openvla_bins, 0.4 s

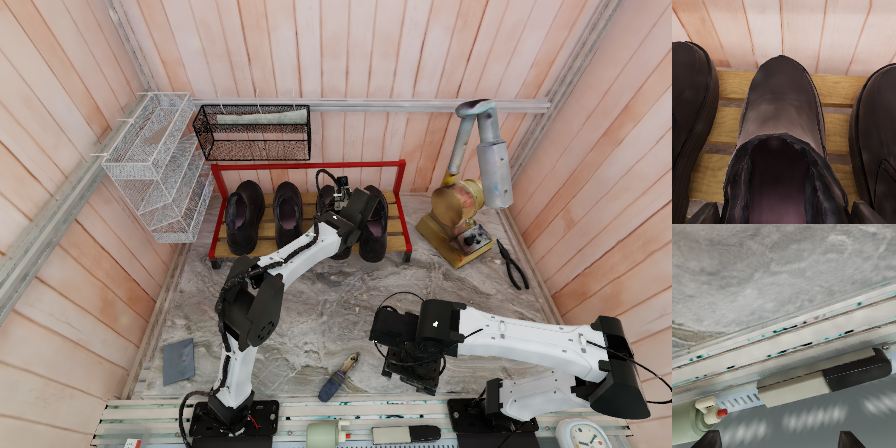R 148 340 680, -8 75 66, 93 29 -22, 60. L 8 -35 903, -15 -29 95, 99 -9 13, 68. Camera 871, 1 -64 -77

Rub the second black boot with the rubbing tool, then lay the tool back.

128 128 128 128 128 128 165 128 133 132 122 128 130 255
